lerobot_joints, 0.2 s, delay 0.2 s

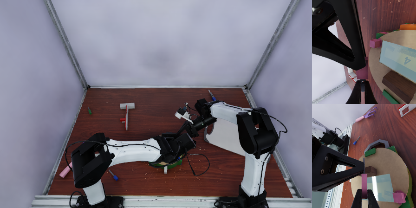R joints 19 114 76 -55 -66 -48, 283 -41 126, -32 86 -40, 77 -2 -64, 7. L joints -65 98 63 -28 -44 36, 268 6 127, 77 -1 -64, -64 0 -77, 7. Camera -155 47 862, 66 2 -75, 1 -100 -2
{"right_j1.pos": 18.5, "right_j2.pos": 113.6, "right_j3.pos": 76.0, "right_j4.pos": -54.7, "right_j5.pos": -66.1, "right_j6.pos": -48.4, "right_grip.pos": 7, "left_j1.pos": -64.9, "left_j2.pos": 97.7, "left_j3.pos": 63.3, "left_j4.pos": -28.1, "left_j5.pos": -43.8, "left_j6.pos": 36.2, "left_grip.pos": 8}

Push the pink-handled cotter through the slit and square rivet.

{"right_j1.pos": 18.5, "right_j2.pos": 113.6, "right_j3.pos": 75.7, "right_j4.pos": -54.6, "right_j5.pos": -66.2, "right_j6.pos": -48.6, "right_grip.pos": 0, "left_j1.pos": -64.9, "left_j2.pos": 97.7, "left_j3.pos": 63.4, "left_j4.pos": -28.3, "left_j5.pos": -43.8, "left_j6.pos": 36.2, "left_grip.pos": 35}
